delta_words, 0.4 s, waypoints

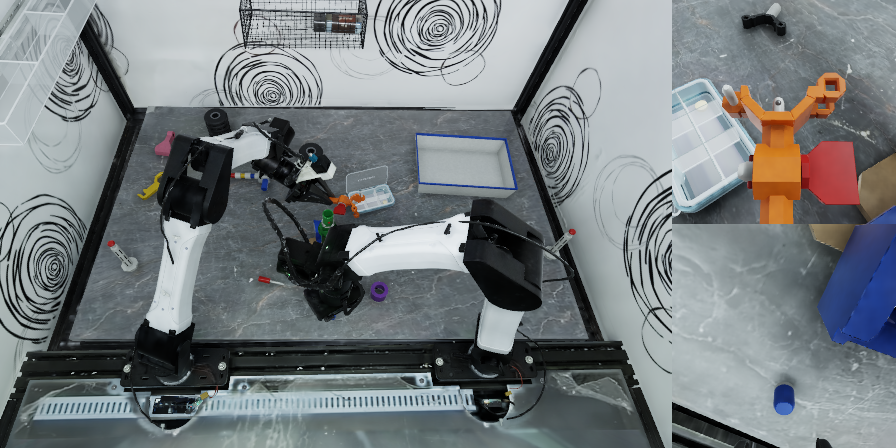R 13 803 301, -3 100 1, 85 2 52, 32. L 2 790 572, 84 48 -26, -31 2 -95, 13. Camera 860, 2 85 53, 100 -3 0

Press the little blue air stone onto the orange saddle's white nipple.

R right 2 down 28 tipright 2 close 1 L close 13
